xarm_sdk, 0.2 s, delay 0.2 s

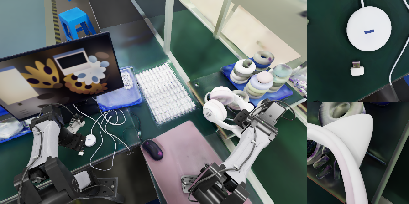R 225 -432 187, 59 -27 -76, -63 -74 -23, 14. L 172 335 96, 5 -1 -100, -26 -97 -1, 77. Camera -110 -28 834, 57 -1 -82, -3 -100 -1
right.set_servo_cartesian([225.2, -432.1, 187.5, -163.5, -37.6, -50.5])
right.set_gripper_position(132)
left.set_servo_cartesian([172.2, 335.4, 96.5, -179.6, -3.0, -15.2])
left.set_gripper_position(714)

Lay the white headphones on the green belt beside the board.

right.set_servo_cartesian([193.5, -472.8, 172.1, -163.2, -33.4, -57.6])
right.set_gripper_position(0)
left.set_servo_cartesian([163.7, 337.4, 87.1, -180.2, -0.3, -15.9])
left.set_gripper_position(722)
